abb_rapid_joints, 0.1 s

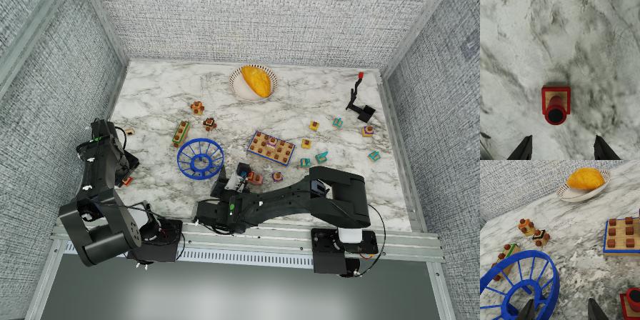R joints 88 110 64 -22 73 90, 171 61 125, 96 8 -27, -3 -93 -38, 41. L joints 27 62 36 -52 -7 -36, 162 409 69, 13 21 -97, 89 -45 2, 50. Camera -173 11 865, 46 3 -89, 6 -100 0
T_ROB_R: MoveAbsJ [87.9,109.6,64.0,-21.8,73.1,90.1], vmax, fine, tool0;
T_ROB_R: g_MoveTo 41.2;
T_ROB_L: MoveAbsJ [26.8,61.5,35.6,-52.0,-7.3,-36.2], vmax, fine, tool0;
T_ROB_L: g_MoveTo 49.6;

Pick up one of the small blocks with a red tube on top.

T_ROB_R: g_MoveTo 41.5;
T_ROB_L: MoveAbsJ [26.7,63.0,34.8,-50.4,-8.7,-35.4], vmax, fine, tool0;
T_ROB_L: g_MoveTo 49.7;
